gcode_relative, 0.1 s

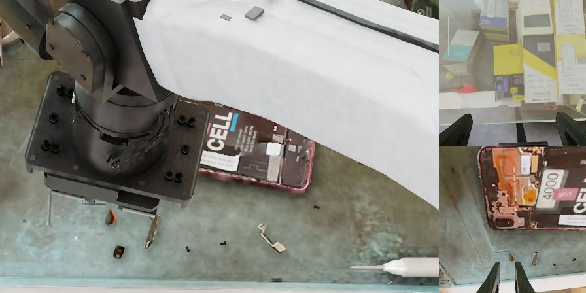R 297 -36 33, 2 2 -100, -25 -97 -3, 18. L 275 347 305, 47 -2 -88, -2 -100 1, 92. Camera 2 -4 700, 44 -15 -89, -7 -99 13

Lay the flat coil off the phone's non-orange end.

T1 G91 G1 X0.2 Y0.6 Z1.6 A0.2 B-0.1 C0.0 S18.5
